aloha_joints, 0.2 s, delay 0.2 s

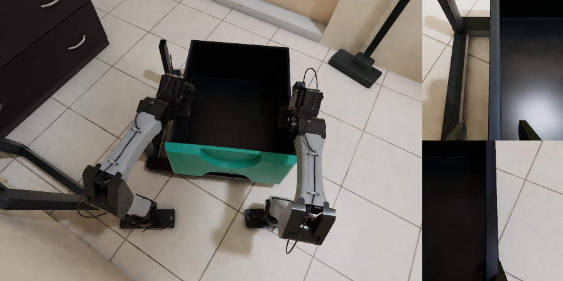R joints -10 66 64 -47 -2 -3, 316 -280 235, 66 -8 -75, -12 -99 0, 10. L joints -23 81 75 -44 -11 -13, 365 109 237, 66 -8 -75, -11 -99 1, 49. Camera -179 -5 994, 46 0 -89, 0 -100 0
[-0.405, 1.409, 1.317, -0.769, -0.184, -0.224, 0.54, -0.182, 1.150, 1.123, -0.815, -0.044, -0.044, 0.11]

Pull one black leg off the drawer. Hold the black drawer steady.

[-0.402, 1.402, 1.308, -0.764, -0.175, -0.210, 0.00, -0.181, 1.150, 1.123, -0.815, -0.044, -0.044, 0.00]
